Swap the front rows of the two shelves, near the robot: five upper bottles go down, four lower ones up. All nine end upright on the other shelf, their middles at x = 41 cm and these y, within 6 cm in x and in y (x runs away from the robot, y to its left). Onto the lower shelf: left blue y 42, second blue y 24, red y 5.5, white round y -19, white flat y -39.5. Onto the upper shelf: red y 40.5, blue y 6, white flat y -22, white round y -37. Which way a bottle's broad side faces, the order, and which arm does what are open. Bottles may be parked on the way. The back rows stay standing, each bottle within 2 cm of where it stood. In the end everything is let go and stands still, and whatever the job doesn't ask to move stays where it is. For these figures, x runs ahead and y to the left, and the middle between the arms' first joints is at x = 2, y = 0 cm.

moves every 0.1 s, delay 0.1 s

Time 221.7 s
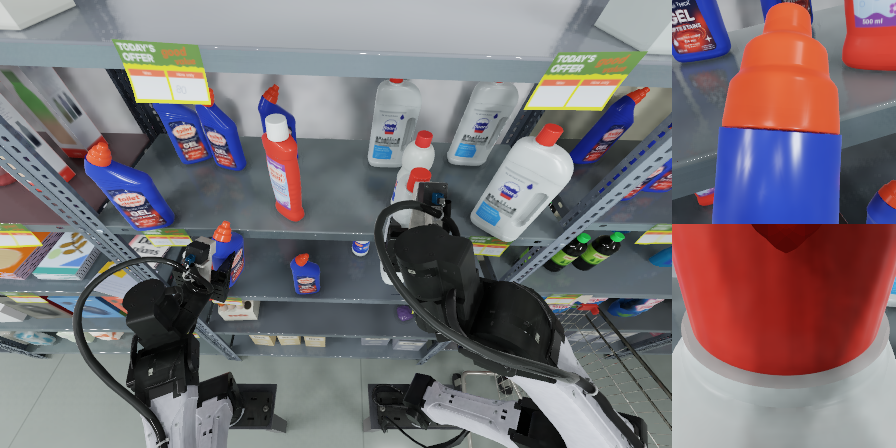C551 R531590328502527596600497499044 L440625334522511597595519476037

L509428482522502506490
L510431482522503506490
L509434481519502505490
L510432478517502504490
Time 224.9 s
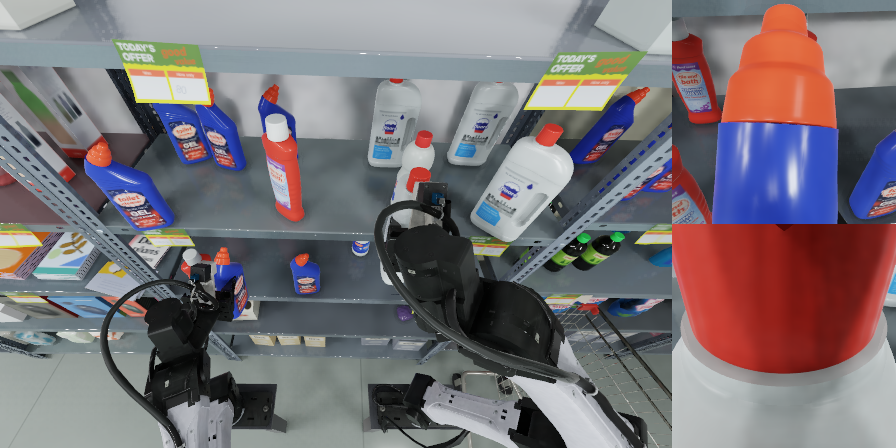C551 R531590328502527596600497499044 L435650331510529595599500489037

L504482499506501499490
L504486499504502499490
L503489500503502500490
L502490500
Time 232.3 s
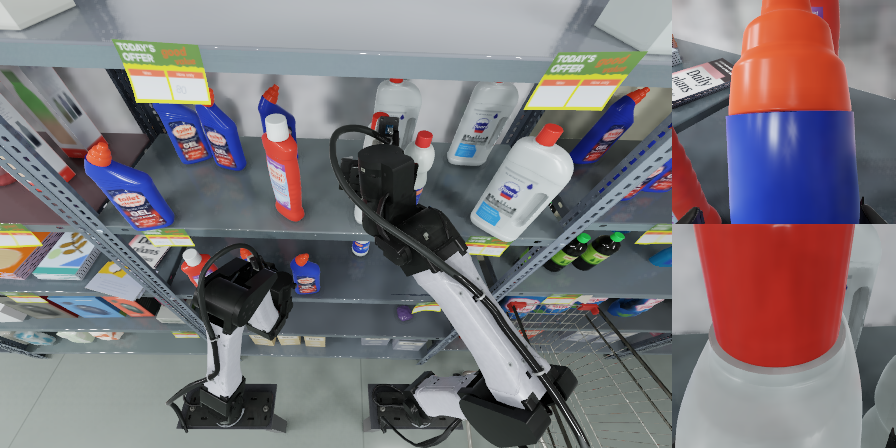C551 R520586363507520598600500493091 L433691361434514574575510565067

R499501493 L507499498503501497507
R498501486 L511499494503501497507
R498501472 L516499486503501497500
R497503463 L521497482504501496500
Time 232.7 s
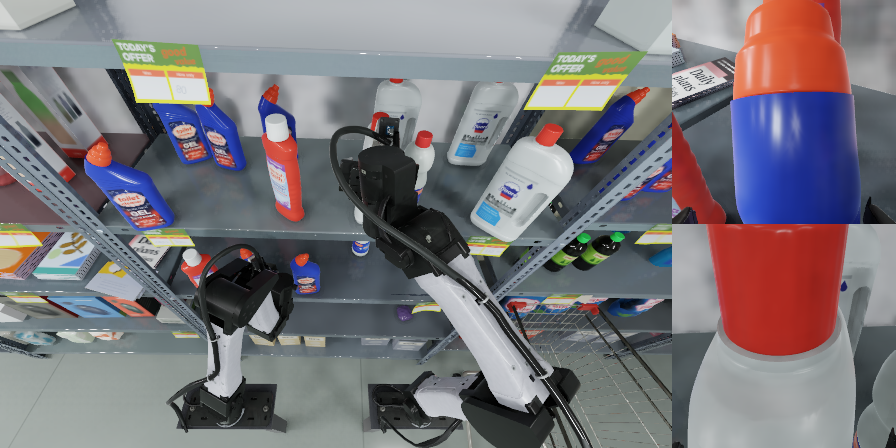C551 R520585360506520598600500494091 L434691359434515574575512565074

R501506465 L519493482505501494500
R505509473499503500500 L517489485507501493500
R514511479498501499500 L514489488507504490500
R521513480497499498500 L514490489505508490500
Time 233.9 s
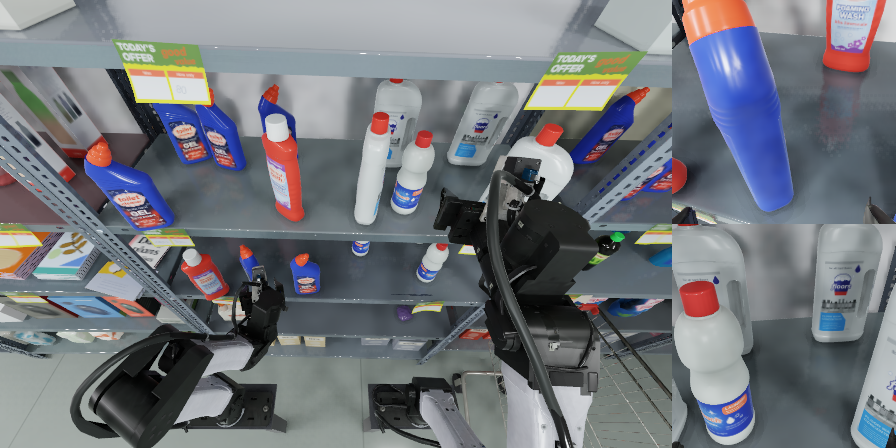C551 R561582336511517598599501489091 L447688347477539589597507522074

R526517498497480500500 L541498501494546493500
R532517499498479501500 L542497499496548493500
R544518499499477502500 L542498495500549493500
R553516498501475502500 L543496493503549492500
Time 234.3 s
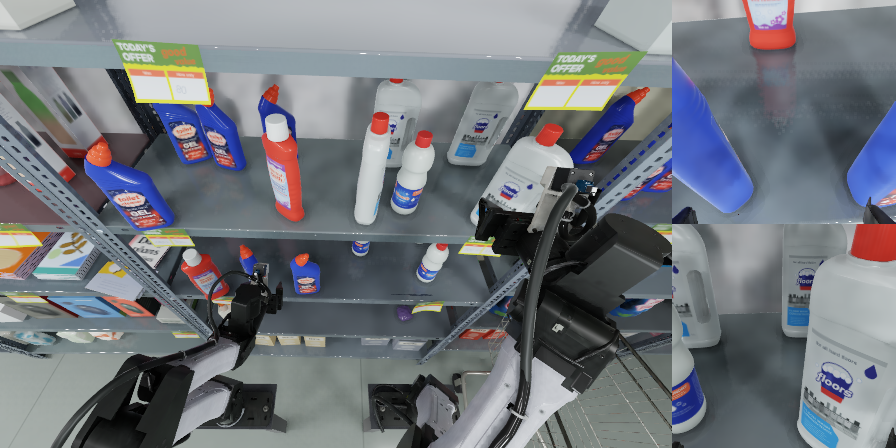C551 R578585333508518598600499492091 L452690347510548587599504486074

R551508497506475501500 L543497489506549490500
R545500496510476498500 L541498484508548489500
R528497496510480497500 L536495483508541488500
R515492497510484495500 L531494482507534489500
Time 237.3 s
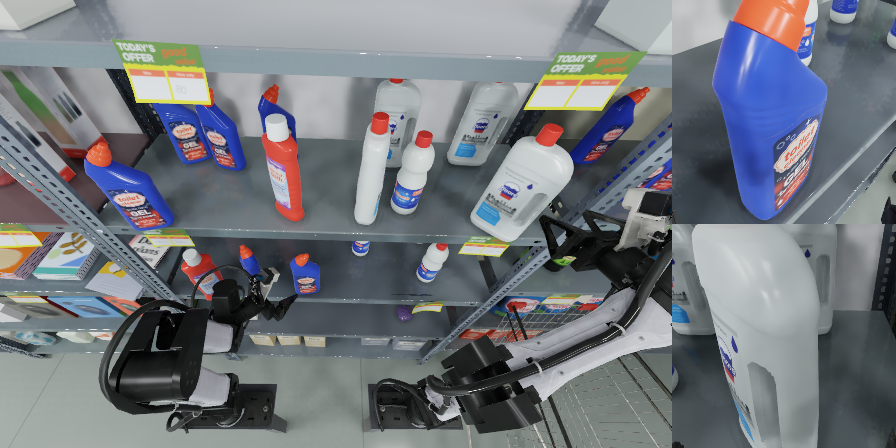C551 R605592334479513597598509520091 L465689345566534567572497430091

R485486521503489491500 L520503520501501503500
R486487520503493489500 L522502522
R485488521501496493500 L522502522
R485493523497499498500 L520503521
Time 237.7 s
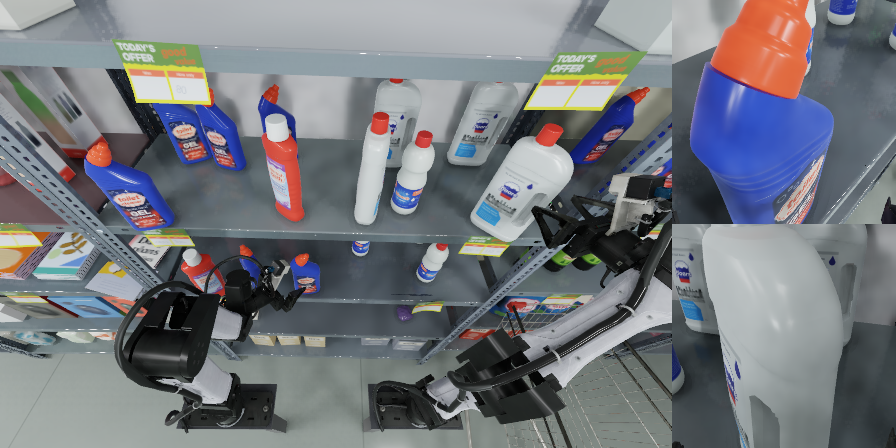C551 R603590341470513594595501531091 L472689352568534565570500428091

R485496527494501500500 L518503519
R485497529493502501500 L516502517
R488496527494503500500 L514502514
R492494525495504498500 L512502512
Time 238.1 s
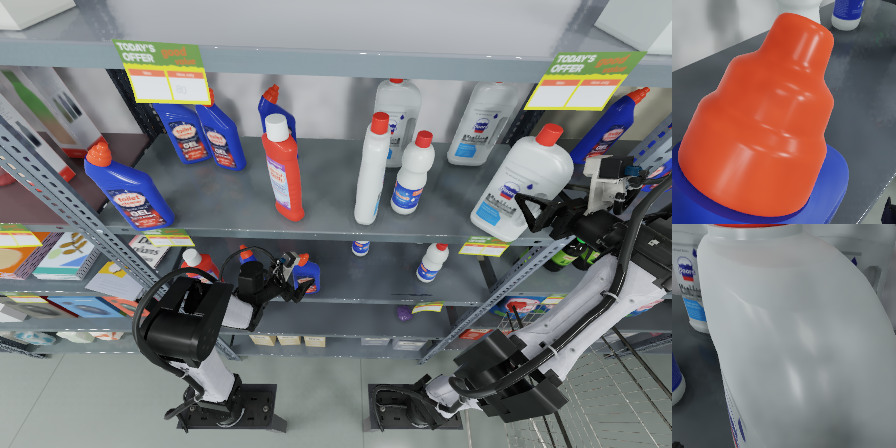C551 R597591349466517593594502534091 L478690358567535566570500429091

R496493521496504498500 L510502509
R498493518497503498500 L509502507
R499492512499503498500 L507502504
R499492506500503498500 L504503501
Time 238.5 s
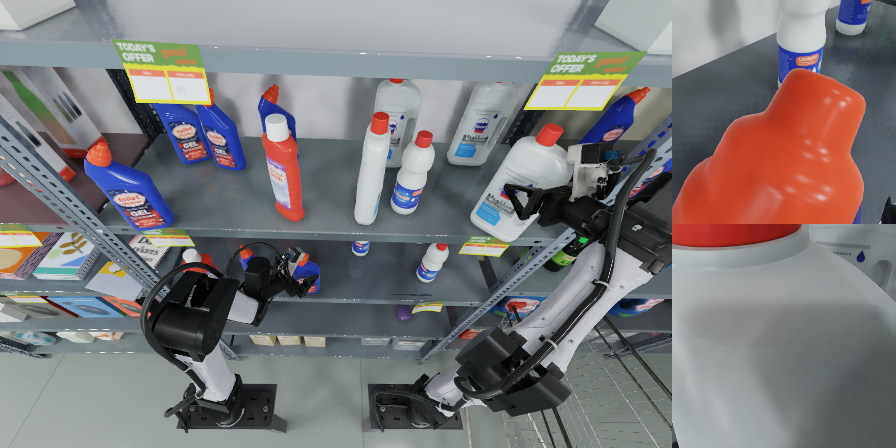C551 R596592356467522592594504533091 L480689362566535566571500429091

R498490503501502497500 L503502500
R497491502501501497500 L503503500
R496490502501501497500 L503502499
R496490502502501497500 L503503499
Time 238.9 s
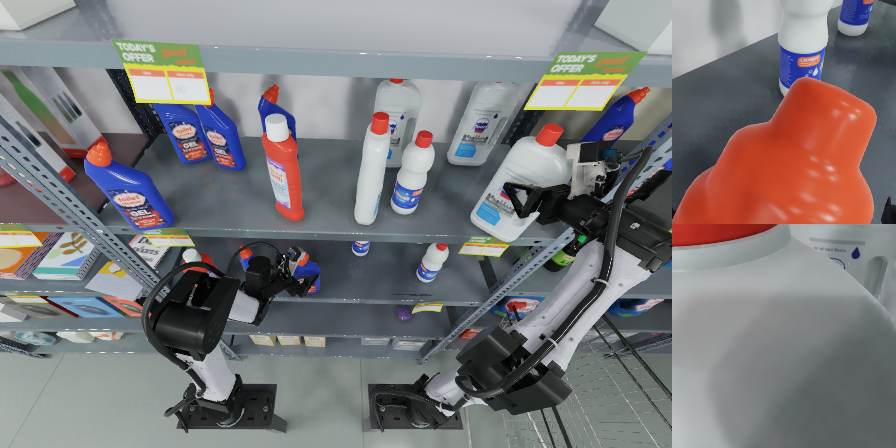C551 R596592356469523592595504531091 L481690362566535567571500430091

R497492501 L502502499
R498494500
R497496499
R497495499
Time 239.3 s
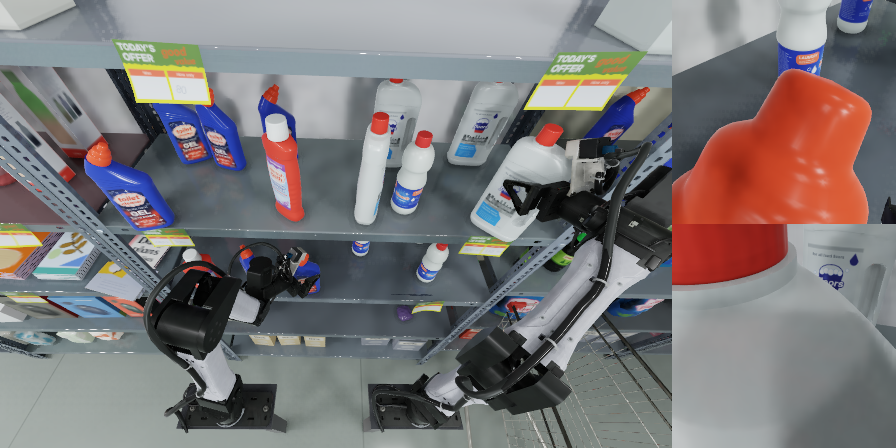C551 R596591357470523593595503530091 L481690362566535566571500430091

R497496498
R497496498
R497496498
R498497498
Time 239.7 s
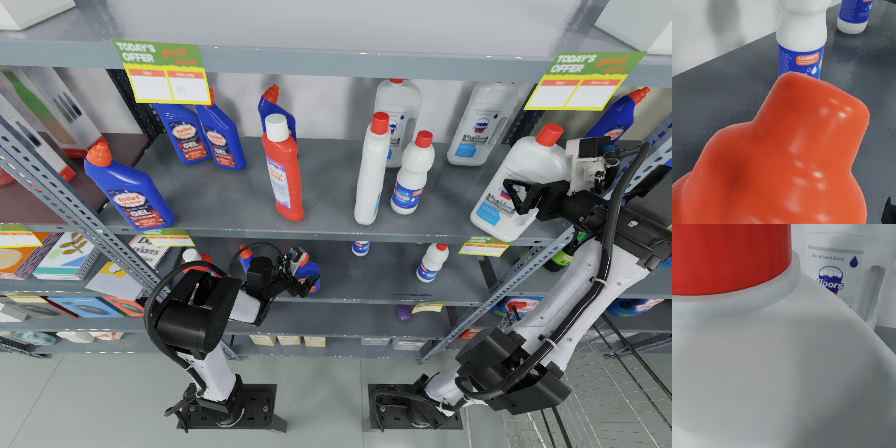C551 R596590357470522593595502530091 L481690362566535566571500430091

hold
hold
hold
R500500500500499500460 L500500500499500500460
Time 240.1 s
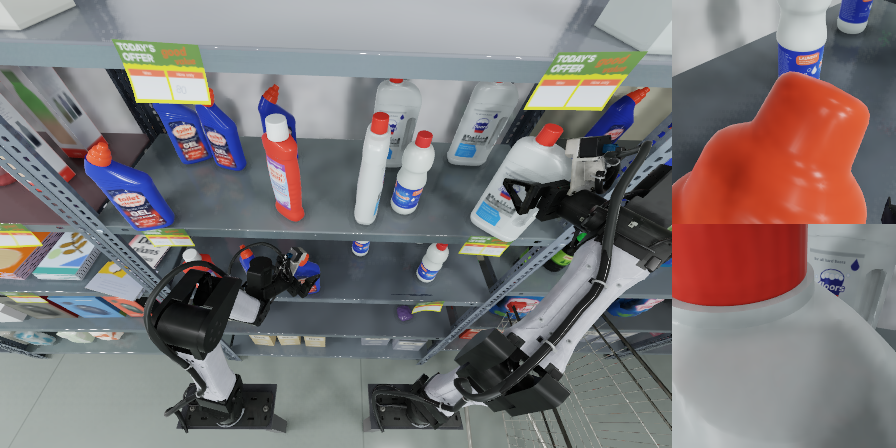C551 R595590357470522593595502530091 L481690362566535566571500430091

R500500500500499500460 L500500500500500500460
R500500500500499500460 L500500500500500500460
R501503501499500501460 L500500500500500500460
R502503501499500501460 L499500500500500500460
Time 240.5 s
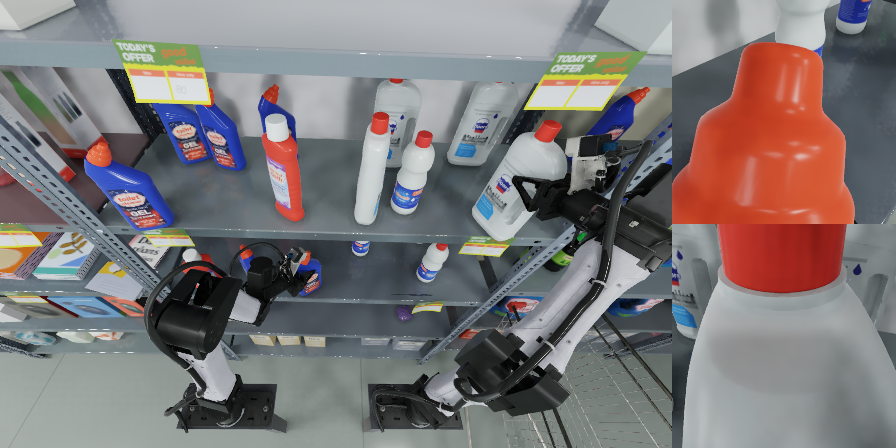C551 R595589357470522593595500531046 L481690362566535566571500429043

R502503501499500501460 L499500500500500500460
R502503501499500501460 L499500500500500500460
R502503501499500501460 L499500500500500500460
R502498501 L499495500
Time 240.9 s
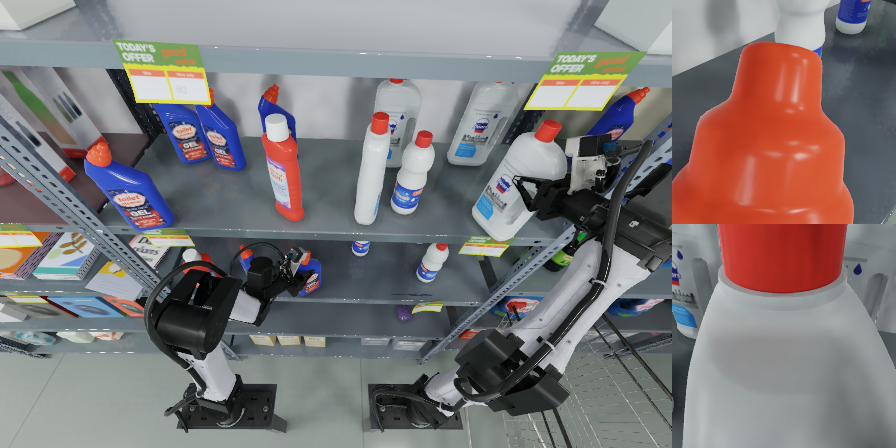C551 R595589357470522593595500531044 L481690362566535566571500429041

R502493501 L499490500
R502487501 L500483500
R500481500 L500476500
R499477498 L499472497503500499490
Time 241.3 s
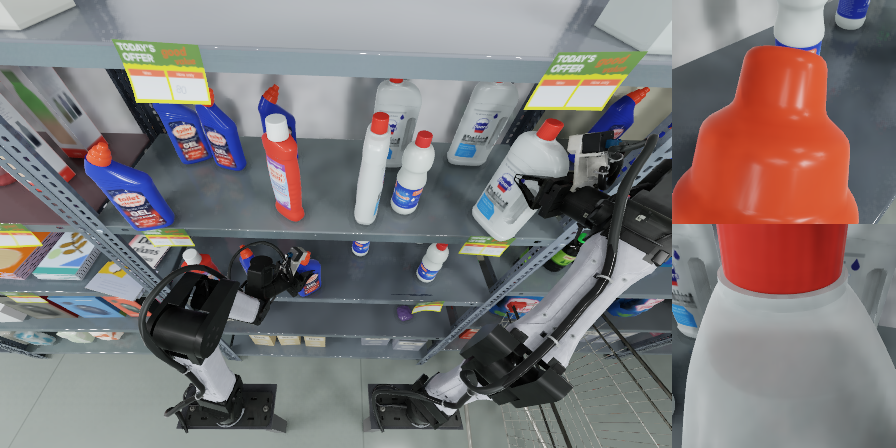C551 R596589357469524592595504531044 L481690361566538565571498430041

R496473496504500497490 L499468496505500498490
R494471487506501495490 L496463486508500498490
R492469478507502495490 L492459474510500497490
R489467458507505494490 L489450464511500496490
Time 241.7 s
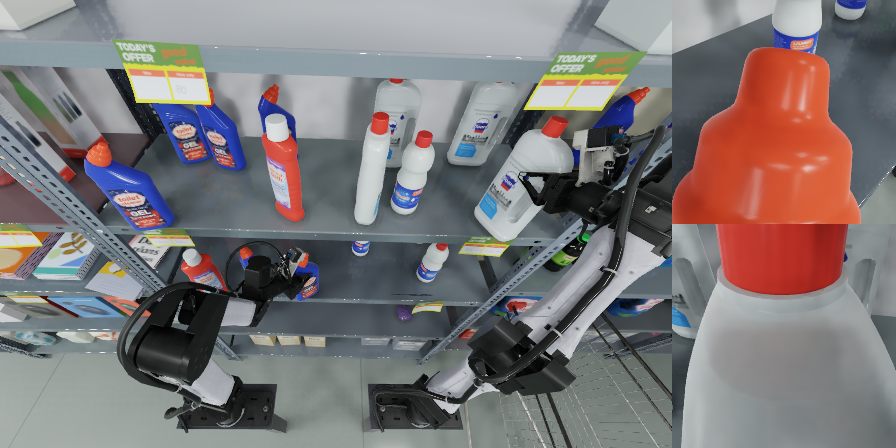C551 R598588358471528592596508527044 L480688356564542564572496431041

R488465440506509493490 L488444460511500496490
R484468429506511491490 L487436464511500496490
R479471430507511488490 L487431470512499496490
R477482444508506487490 L487425477512498497490
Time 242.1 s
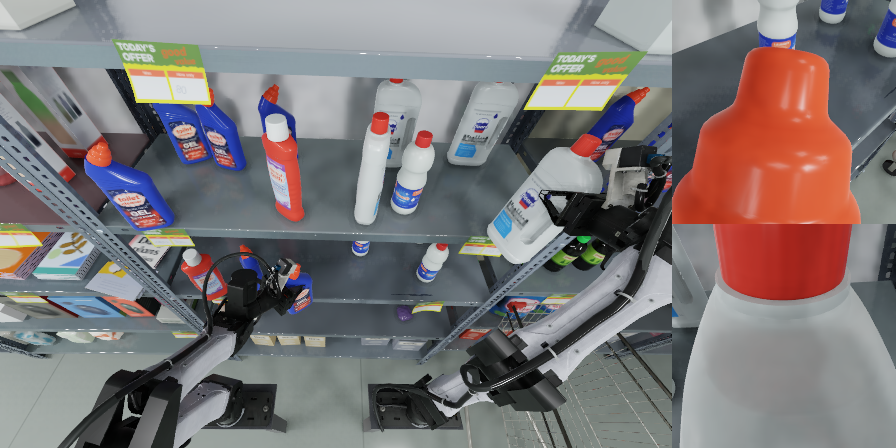C551 R603588341486533593599514510044 L475677341563542565573496432041

R475493457508502488490 L488417482511498497490
R476510472510497489490 L487400491513497497490
R479522480513494490490 L486385496516496496490
R480535488515492490490 L485381496516495497490
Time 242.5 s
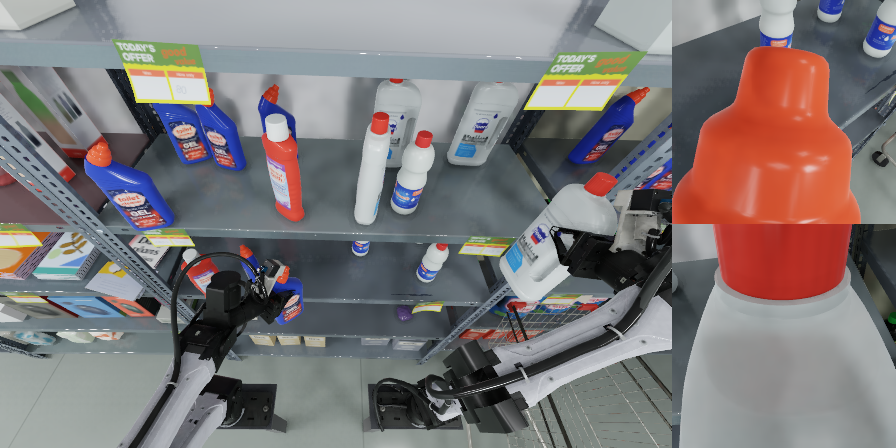C551 R604598326501538593599510495044 L470662332559547565576492436040

R480541493517490491490 L485386494514495497490
R479545498518489492490 L485390495513494498490
R479545501518489493490 L484394498512494498490
R480544503519488493490 L484397500511493499490
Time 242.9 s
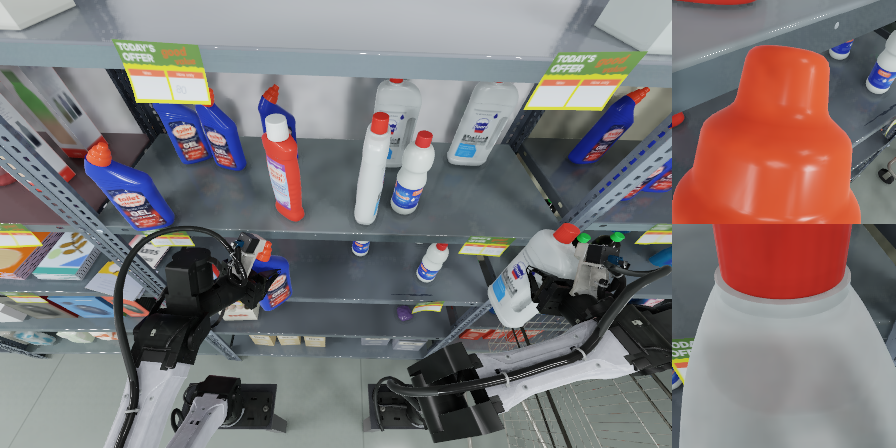C551 R607625322504537593600506493044 L464633330554545571582494442040

R481543504519488494490 L484399501510493499490
R482535507519488495490 L487409502510494499490
R483527508518488495490 L488418503510494499490
R482508509518488497490 L491438501510495499490
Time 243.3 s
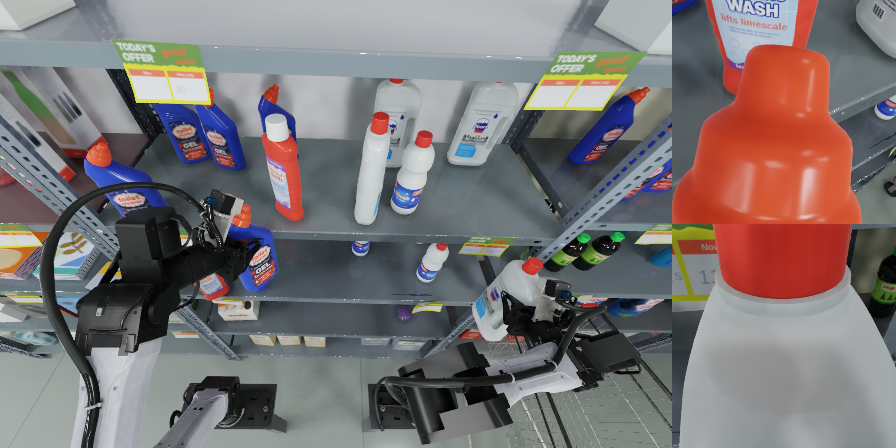C551 R608653322504535594600503494044 L459608333547546575586494450040

R482496509517487499490 L494453500509497499490
R482481508517487499490 L496467496508498499490
R483472508516487498490 L499473494508499499490
R483467508516488496490 L500476493508500499490
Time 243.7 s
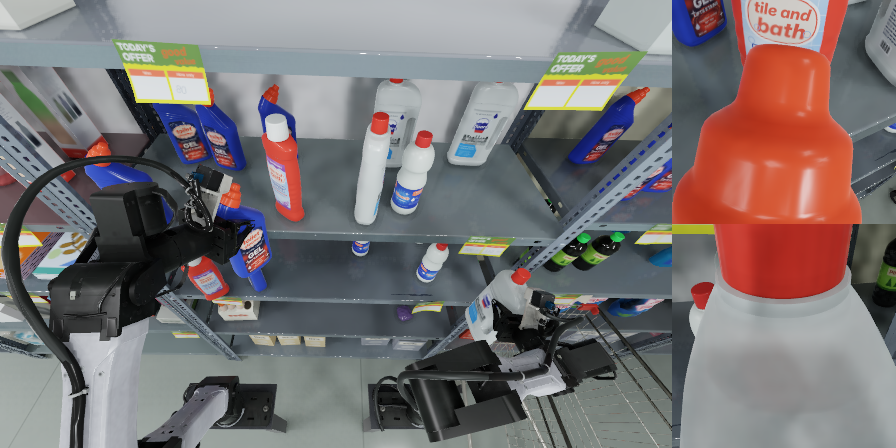C551 R608662322504533594600505495044 L457600335544546578588495453040

R484466507516488496490 L500476492508500499490
R484466507516488496490 L501476492509501498490
R483466507516488496490 L501476492509501498490
R484468507515489496490 L502479492508501499490
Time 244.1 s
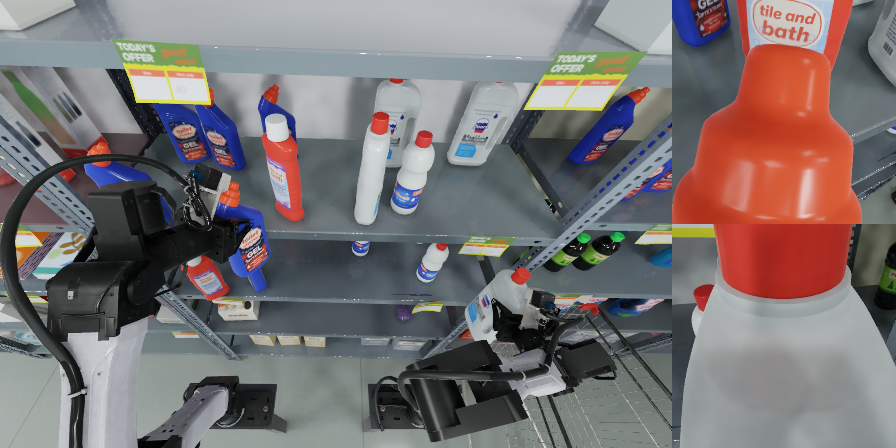C551 R607661323503532595600504496044 L456599335543545578589495454040

R485471506514490497490 L503483492507502499490
R485475504512491499490 L503489494505502499490
R485481503509492500490 L503495497
R488486503507493501490
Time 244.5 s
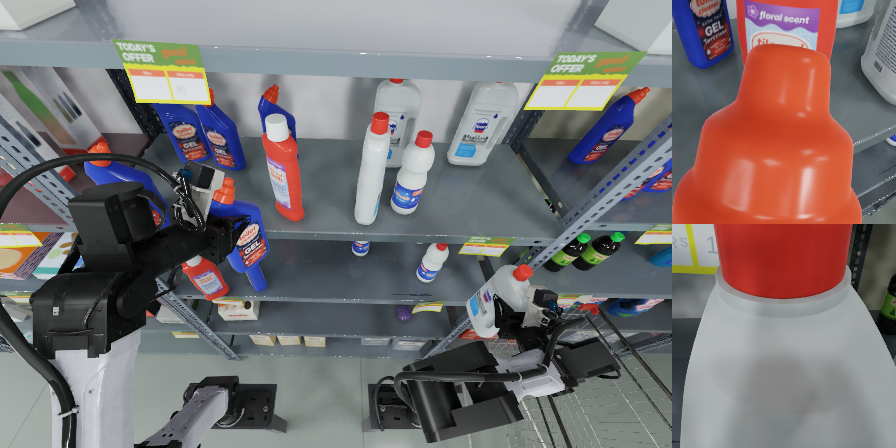C551 R606657323500525597600501500044 L457594333543539581589498454040

R492490502505495500490 L500501502
R496493502504496499490 L500501502
R498495501503498499490 L500501502
R499497501 L499502502
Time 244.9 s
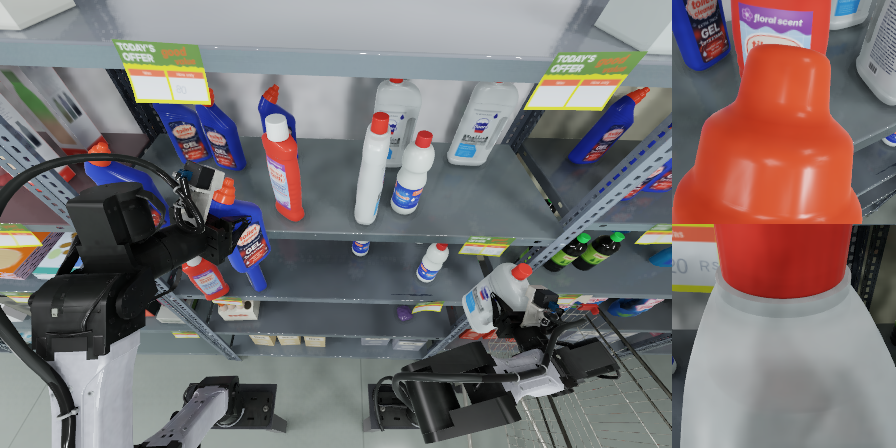C551 R604654324495520598600503504044 L457594332544539581588498453040

L499501502
L500502502
R500502500 L500501502
R500502500
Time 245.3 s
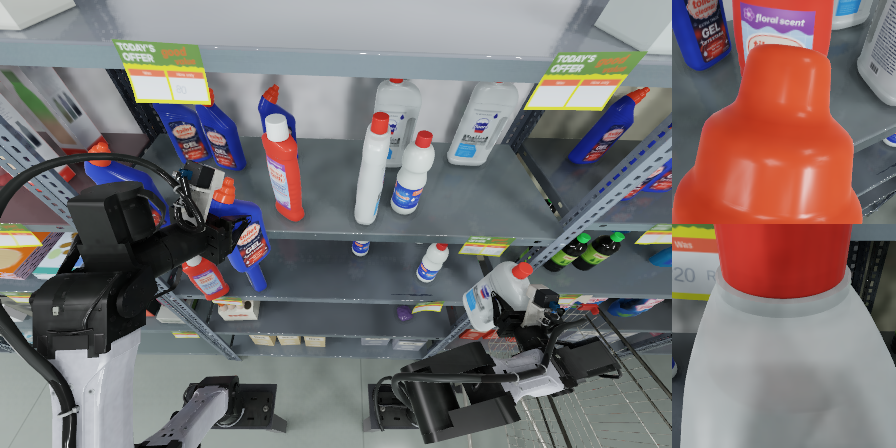C551 R604653324495519598600501505044 L457594333544539581588498453040

R500502500
R500502500
R500502499
R500503499
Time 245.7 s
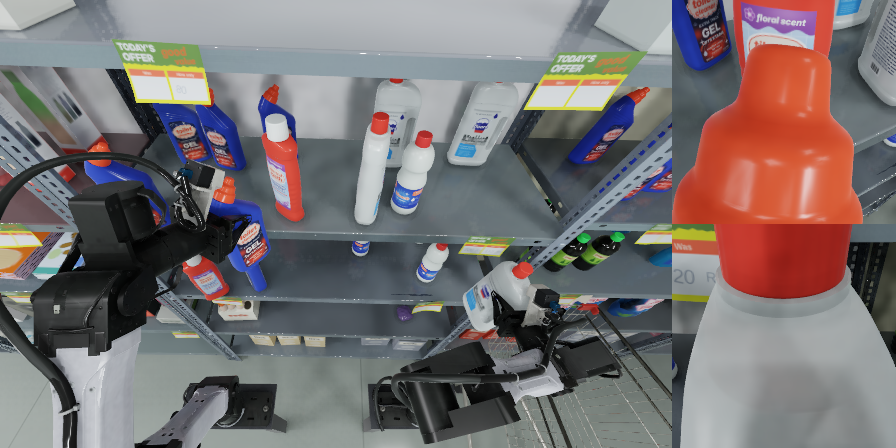C551 R604653324495518598600501505044 L457594333544539581588497453040

R500503499
R501508502 L498498503
R502513504499499500490 L496495506500498500490
R503527511499498501490 L491488516500495500490
R506540518498497502490 L487483523500493500490
R507551524497498506490 L481483534500490500490
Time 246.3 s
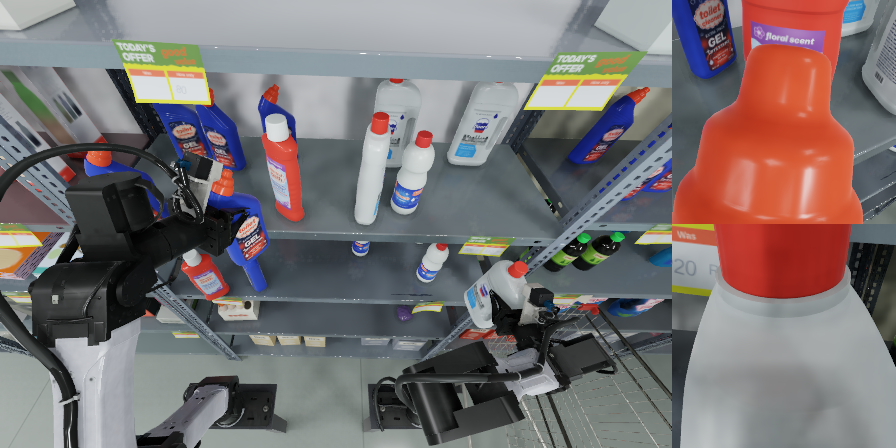C551 R604655327493517598599494508044 L456591336543538582589498454040

R508555527495499510490 L477487540500488500490
R510549535494502510490 L474494547500486500490
R512543543494503509490 L472497552501485500490
R513537550493505508490 L473501549501486500490
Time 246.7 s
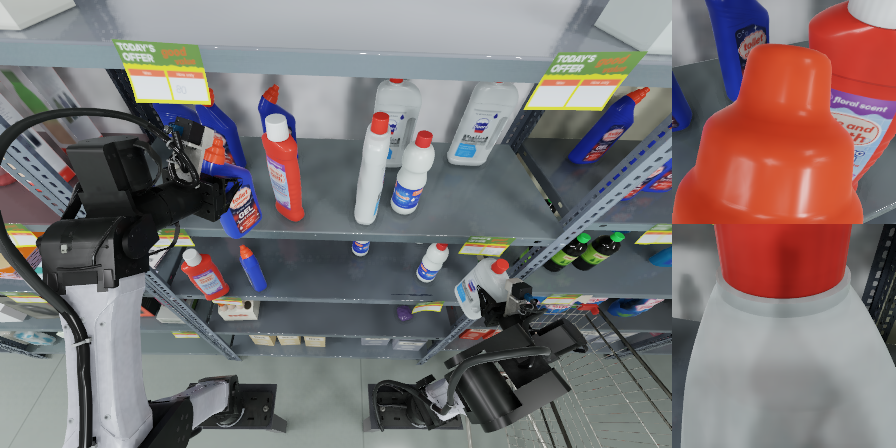C551 R604668338484515598598492517044 L450586350536537586593498462040

R515535554493508509490 L474503544500487500490
R519527552491510506490 L477502535500488501490
R526516549491512502490 L480500529501489501490
R530507540492513498490 L483499519502491501490
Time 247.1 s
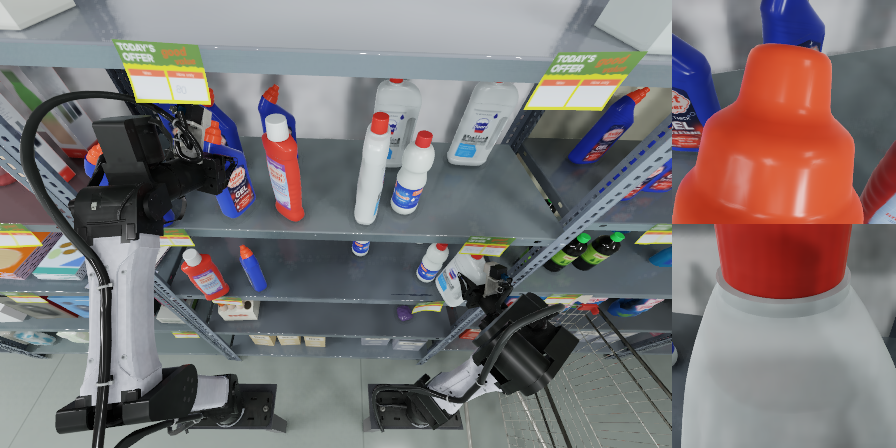C551 R599679354476520595597503523044 L444588365527537589596498471040

R529504535493512496490 L486501512502492501490
R525505527494511496490 L489505505501494500490
R521507522496509496490 L491512502500495500490
R519509515497508496490 L492520500498496500490
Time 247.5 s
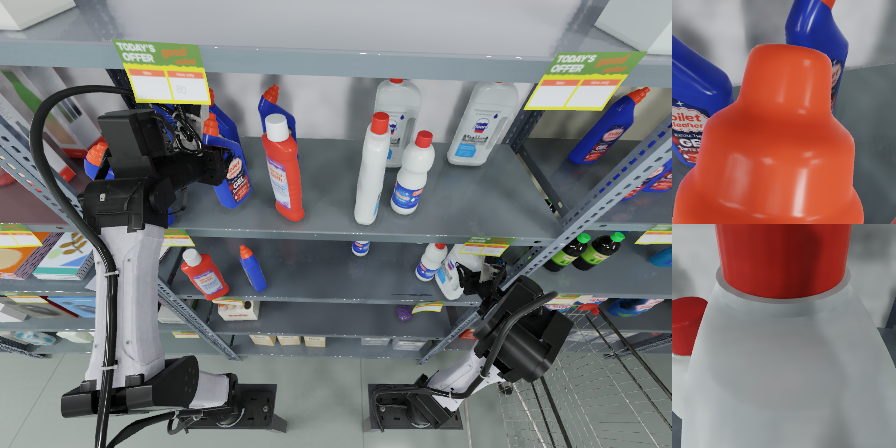C551 R601681362480527594598505519044 L441587370524534591597500475040

R519511512498507497490 L493521496497496500490
R518509510499507496490 L493512493499496500490
R517507509500506496490 L493506490501496501490
R517504509500507496490 L494501490501496501490
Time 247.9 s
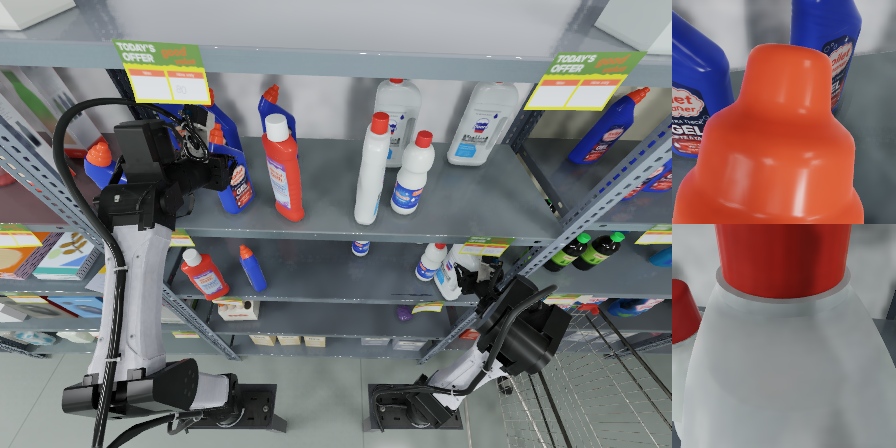C551 R602685364481528594598505519044 L441594372524537590597499475040

R517504507499507497490 L493502491500496501490
R517504507499507497490 L493502492500496501490
R517503507499507497490 L493502492500496501490
R517503506498507497490 L493502492500496501490
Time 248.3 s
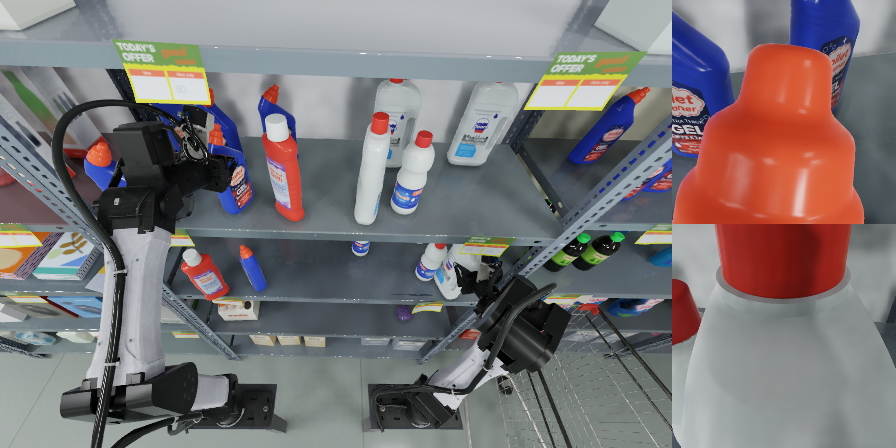C551 R602685364480527594598504519044 L441594372524536590597499475040

R517503506498507497490 L494502492500496501490
R517503505498507497490 L494501494500496501490
R515503504498507497490 L496502497
R513503502498507497490 L497502500
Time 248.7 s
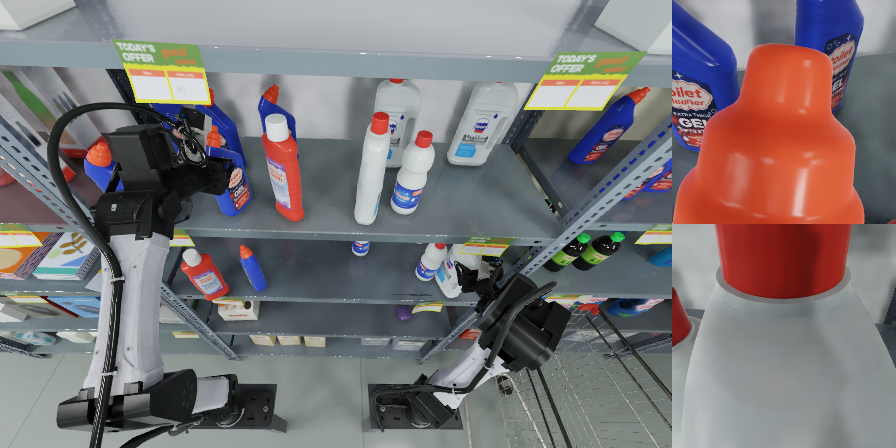C551 R603685365481527594598504518044 L440594370521536591597500478040

R510503500498506498490 L499502501
R508504499499504498490
R506504499499503499490
R504504499
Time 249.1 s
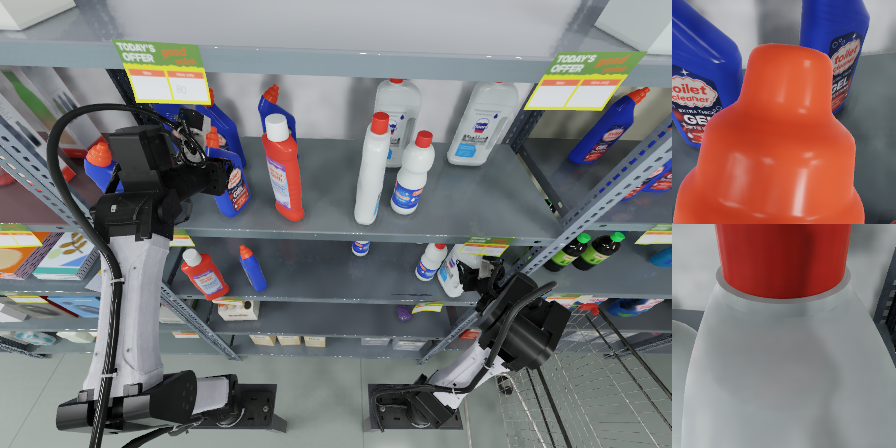C551 R605685366485528595599503515044 L440594370520536591598500479040

R503503499
R502503499
R502503499
R501503499
R500503499
R500503499499501500540 L500501500500501500540
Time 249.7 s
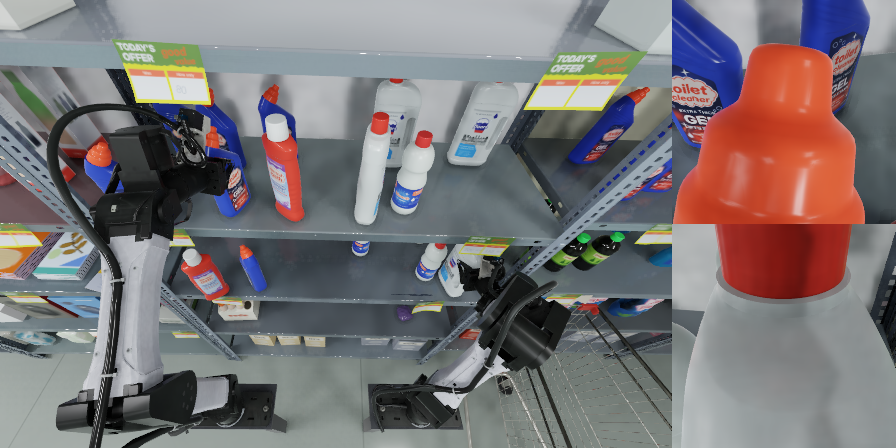C551 R605685366486528595599502514044 L439594370520536591598500479040

R500503499499501500540 L500501500500500500540
R500504497499501500532 L500503499499501500540
R495512492496500503500 L500512501495501499514
R494513487496500504500 L499516502494501499508
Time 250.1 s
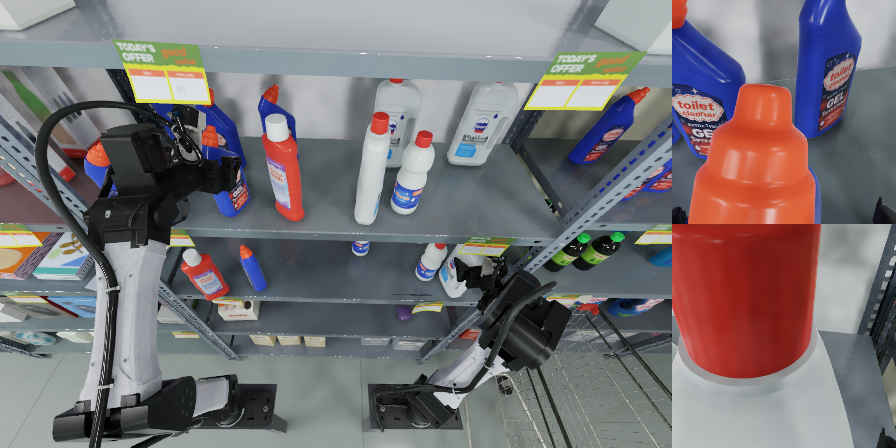C551 R607682368488526596599498513083 L439590368519531593598502479086

R494512482497500504500 L499515499495501499500
R495511472497500504500 L497512490496501499500
R492511463497499505500 L496512480496501499500
R491510457497498505500 L495506468
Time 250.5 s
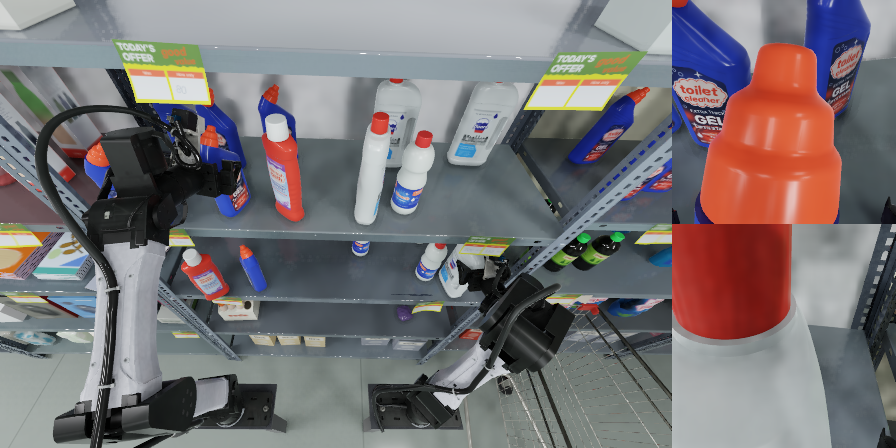C551 R609683364489527596599498512083 L438592367518534592598500481090

R490509455498497504500 L496503462
R486509460498498504500 L498503465500503500500
R482509467499499503500 L502505470499504500500
R474510474497505504500 L509506476498505500500
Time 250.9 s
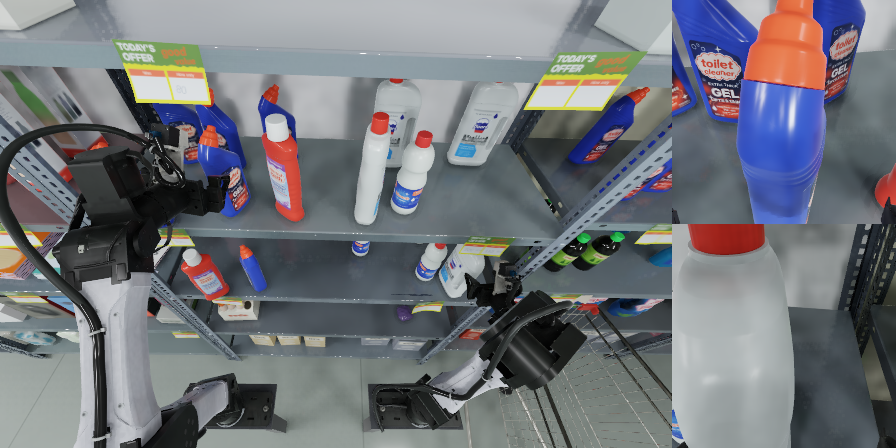C551 R612683353492528596600497509083 L435591354517533593598500482090

R470513478495511506500 L515506478499505499500
R466515485493521508500 L524504480500506499500
R464519491491528510500 L531503481501507498500
R465524494490532513500 L536502488501508498500
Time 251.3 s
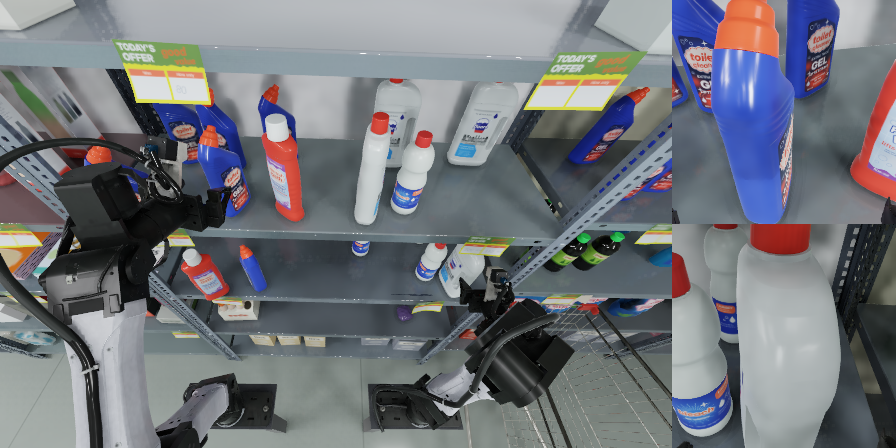C551 R604681348504528596600493499083 L440590346521531593597501477090

R475526493489535513500 L535502495501507497500
R482527493490536512500 L536501506501508497500
R485526493491536510500 L537502512501510497500
R483528494492535510500 L535503517501510498500
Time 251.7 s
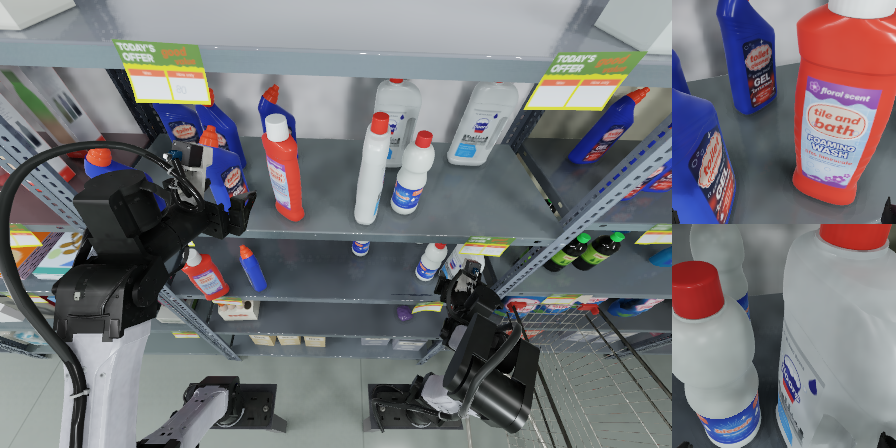C551 R592682353524534591597497475083 L454587343534524591594501465090

R485527492492537509500 L533505519500510498500
R486526494493540507500 L526510519497508499500
R487520500495542504500 L519511515496506499500
R487516505498545502500 L512509510497503499500
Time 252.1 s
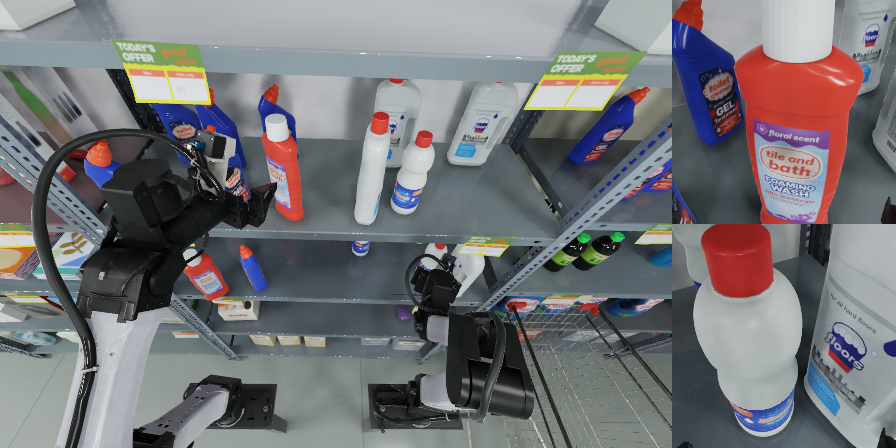C551 R580688357543544578588499452083 L462585348543520588590502456090

R487513505501546500500 L509504504498502499500
R489509505506544497500 L507505503
R491504505510540495500 L505506503
R495502501511532495500 L505506503
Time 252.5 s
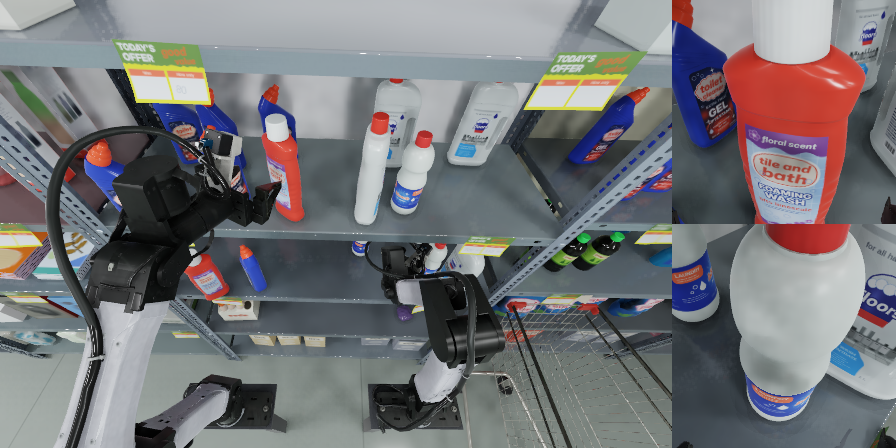C551 R571693363568551553565491424083 L464586349544521587589501455090

R496501500513525495500 L505506503
R500501496511516496500 L504506503
R502503493508510497500 L502505503
R504505489503506497500 L501503502
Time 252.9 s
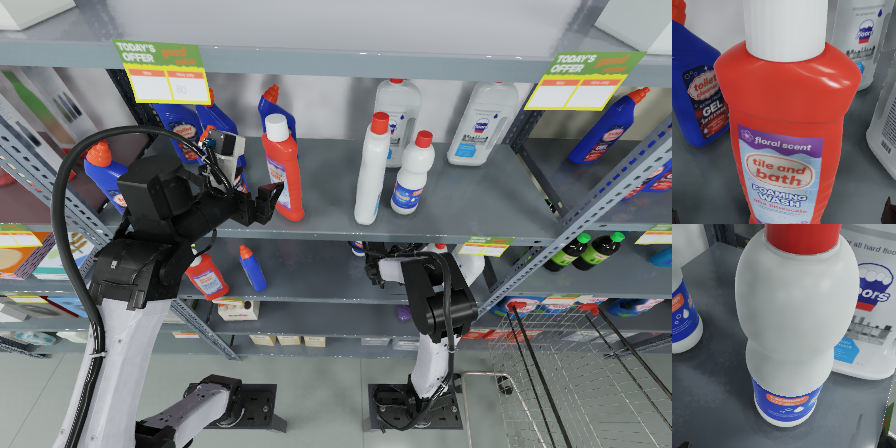C551 R568692367579545541547498412083 L465587350545521587589500454090

R504507489499504496500 L500502501
R503508489497502496500
R502509489496502496500
R502508490496501497500
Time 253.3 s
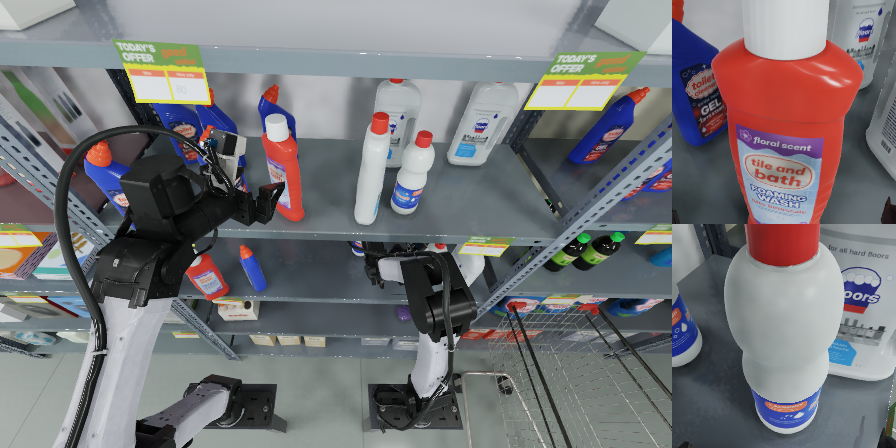C551 R569692366581543540544501410083 L465587350546522586589500453090

R501506492497501498500
R501504494
R501504495
R501504496
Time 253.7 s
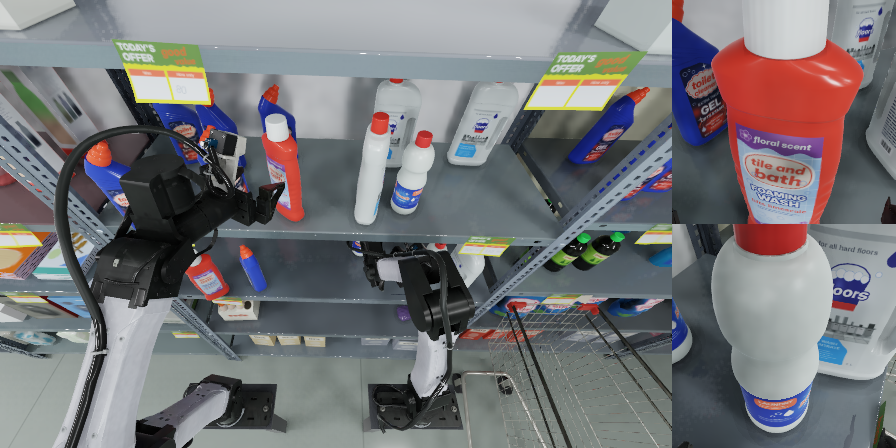C551 R569693365582542538542499409083 L465587350546522586589500453090

R501503496
R500502498
hold
hold
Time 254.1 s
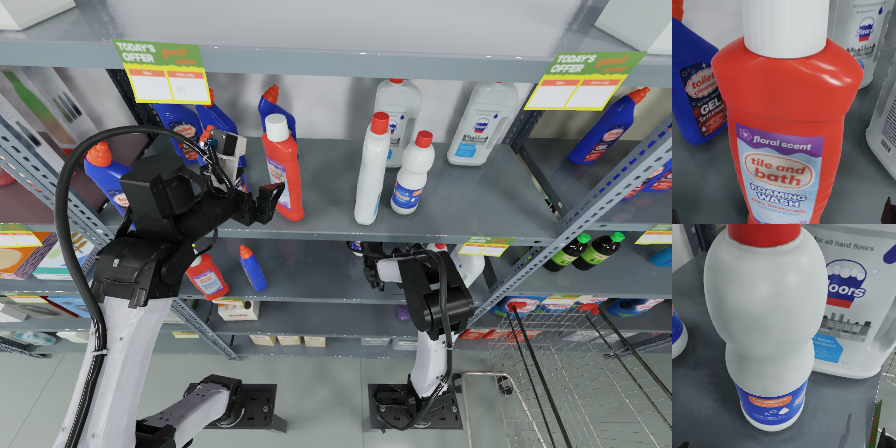C551 R569694364583542538542498409083 L465587350545522586589500453090

R504501504500499500509 L503500504
R509502508500499500509 L505500508
R520503513498499500504 L511500518
R531504516496500500500 L514496526
R535504514494499500500 L515492527
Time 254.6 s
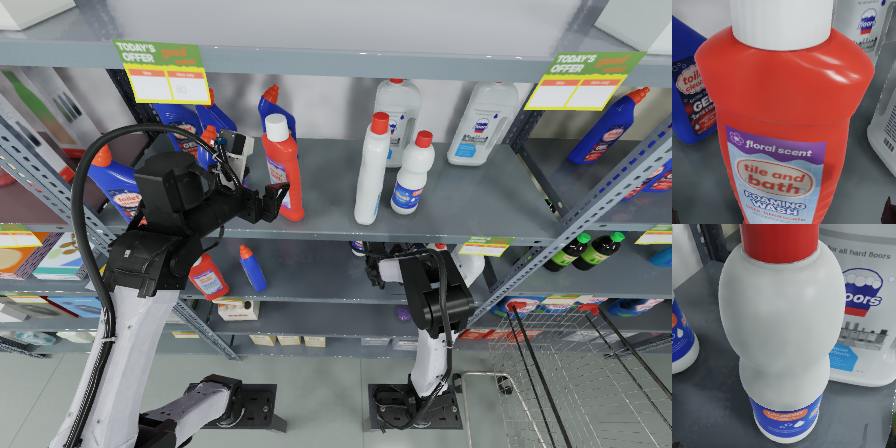C551 R572693368583540540542502409091 L468590354546525585588499453090

R531504514494498501500 L513486524504499499500
R526503513494497501500 L510482518505499499500
R523504513495497501500 L508480516506499498500
R518502513496496501500 L507482512506499498500
